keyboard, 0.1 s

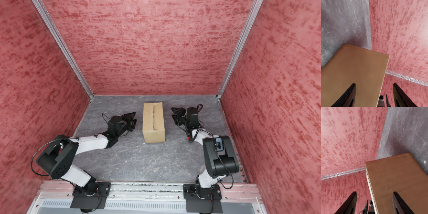R 63 709 557, -56 30 77, 9 95 -30, 53. L -193 723 535, 44 30 85, 1 -94 33, 55. Camera 878, -2 76 65, 100 3 0

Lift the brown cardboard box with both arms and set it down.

R> d2 f14 s1 k1 e1 L> d1 f8 x1
